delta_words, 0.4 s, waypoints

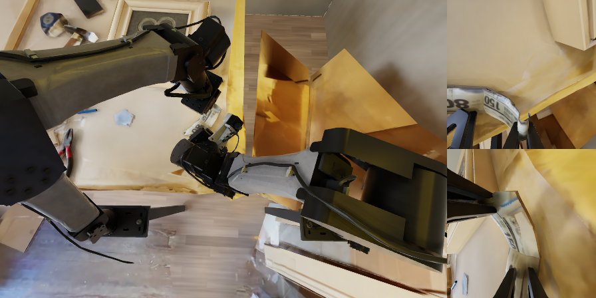R -64 542 206, -21 56 80, 62 71 -34, 15. L -41 501 273, 17 98 12, 52 -20 83, 9. Camera 564, -1 97 26, 100 1 0

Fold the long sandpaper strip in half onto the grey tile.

R right 5 down 10 near 6 tipnear 1 ccw 1 tipright 1 close 1 L left 41 up 23 near 35 tipnear 3 cw 2 tipleft 4 close 9
